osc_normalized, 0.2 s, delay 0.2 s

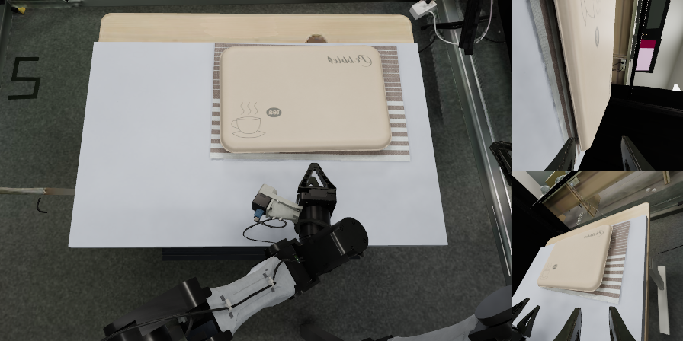R 374 -470 193, 77 51 -38, 24 -79 -56, 26. L 353 -151 99, 95 -7 -32, 32 -1 95, 42. Camera 138 -23 832, 29 -2 -96, -1 -100 2

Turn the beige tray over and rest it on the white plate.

done
